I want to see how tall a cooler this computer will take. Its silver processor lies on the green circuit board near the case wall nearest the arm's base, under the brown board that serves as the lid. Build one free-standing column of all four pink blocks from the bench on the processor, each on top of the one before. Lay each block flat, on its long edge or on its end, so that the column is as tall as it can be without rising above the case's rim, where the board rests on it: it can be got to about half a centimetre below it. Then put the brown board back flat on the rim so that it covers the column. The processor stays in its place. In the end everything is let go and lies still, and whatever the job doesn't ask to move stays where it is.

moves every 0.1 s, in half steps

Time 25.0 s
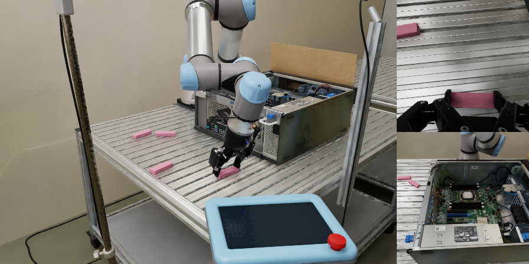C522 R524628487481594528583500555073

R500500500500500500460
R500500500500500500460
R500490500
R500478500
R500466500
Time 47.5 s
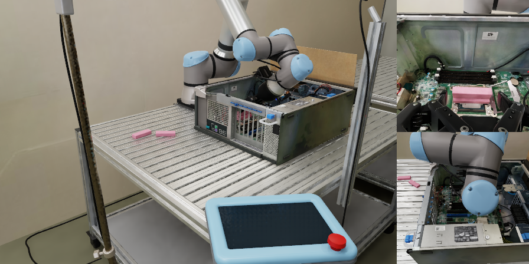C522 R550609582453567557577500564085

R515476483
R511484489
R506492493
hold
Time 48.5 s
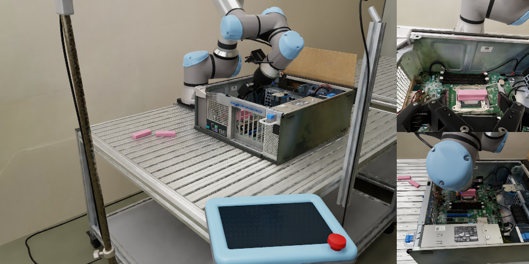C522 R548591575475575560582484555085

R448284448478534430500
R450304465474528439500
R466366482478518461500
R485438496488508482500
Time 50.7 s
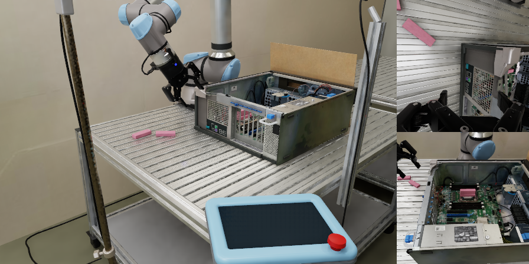C522 R497592549555582516562447558085

R368582498453508481500
R371578508452508487500
R374572519451508490500
R381566525451510497500
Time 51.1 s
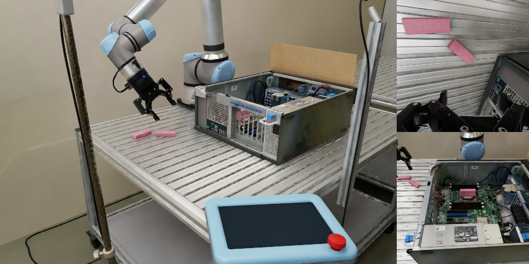C522 R473606551561578488562462569085

R389558531454510502500
R401552535457510507500
R413544538460508510500
R425538537466508511500
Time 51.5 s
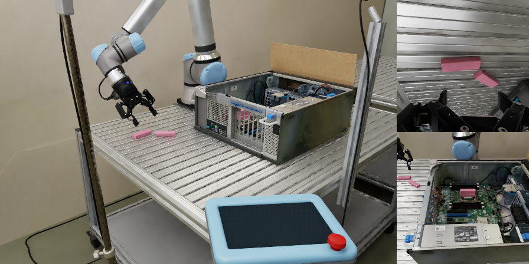C522 R455615557557574463567485572085

R437530532472508511500
R451524528476506510500
R465518521483504508500
R481510515490502506500
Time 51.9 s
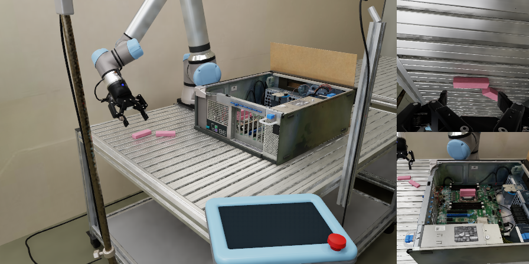C522 R446619562551571451570499571085

R494506507
hold
hold
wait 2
R505510495
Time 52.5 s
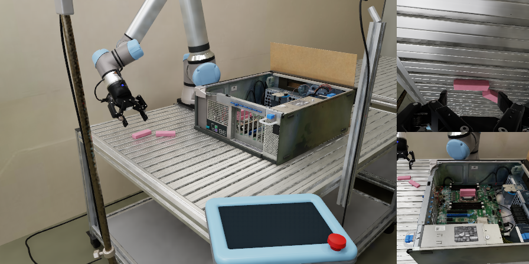C522 R446619563550571450571500571085

R509518490
R514526487
R514524487
R510516493
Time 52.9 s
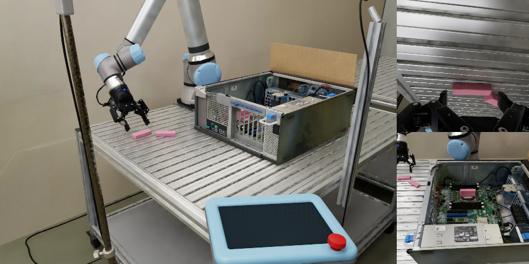C522 R448623560550571450571500571085

R508514492
R508516494
R508518492
R508514494
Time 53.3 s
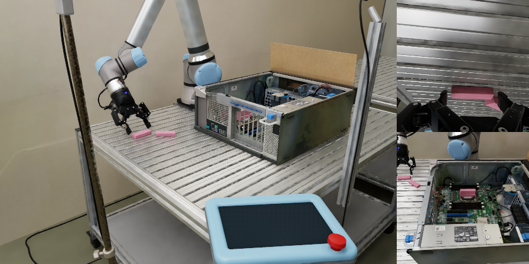C522 R449626559550571450571500571085

R506510493
R506508493
R505508495
R505504497500498500460
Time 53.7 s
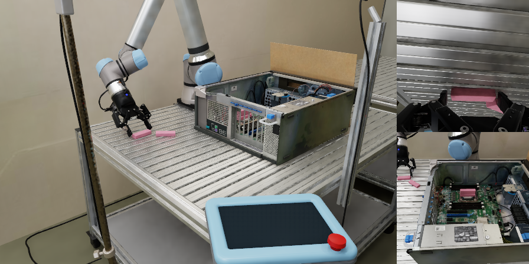C522 R450627558550571450571500571085

R502502499500498500460
R501500498500500500460
R500502500500500500460
R500502500500500500460
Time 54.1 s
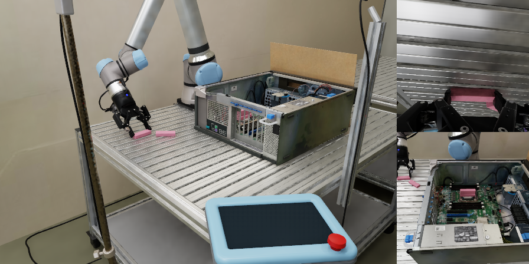C522 R450627558550571450570500571073

R502502501500500500460
R499490502
R499476502
R499466502
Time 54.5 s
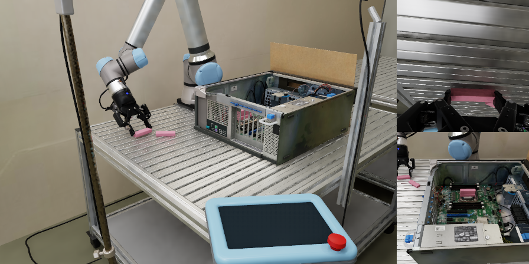C522 R450625558550571450570500571073

R498466499
R498476499
R496488499
R498496499
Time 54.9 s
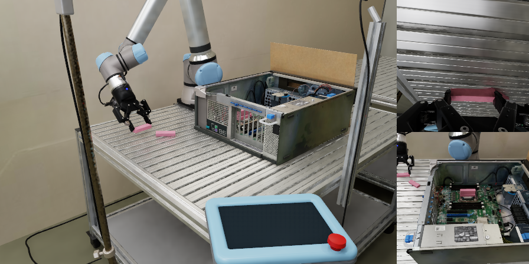C522 R450621558550571450570500571073

hold
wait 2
R501498498502500499490
R507490491507498496490
R517480482515496492490
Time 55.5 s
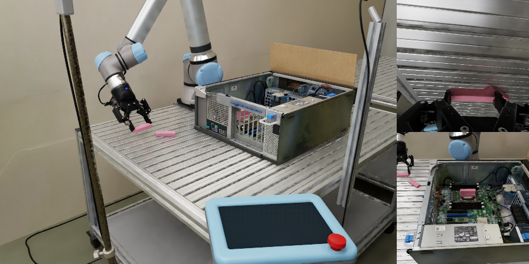C522 R451620557552571453570497571073

R533466472522494489490
R545454465530492490490
R559440460536492489490
R572426458542492491490
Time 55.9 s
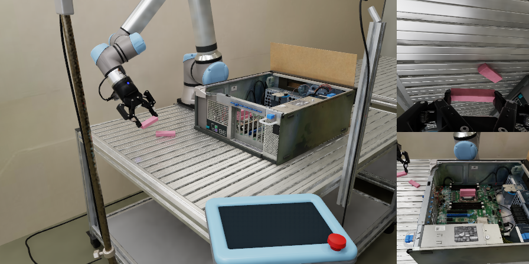C522 R460611551559575470566478572073

R586412460548492493490
R600398463551490498490
R612386471551490502490
R623374483552492508490
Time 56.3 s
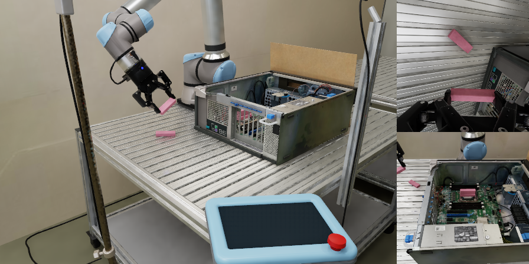C522 R479592545561579498561455565073

R630366497552492515490
R634362512548492520490
R631362528543492524490
R624366541538494527490
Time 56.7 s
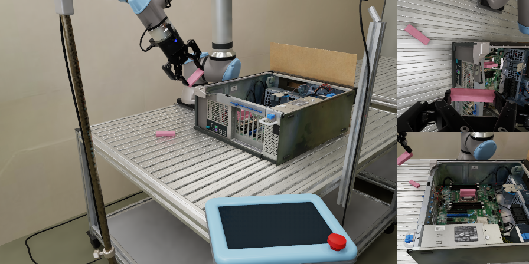C522 R503567548550583526565445552073

R613372550534494528490
R598384557527494528490
R584398557522494527490
R566416552516496523490
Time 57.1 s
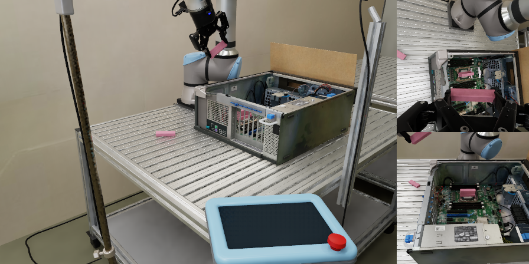C522 R521546558534584542573448545073

R546436542512498516490
R527462528507498510490
R511484511
R504496501
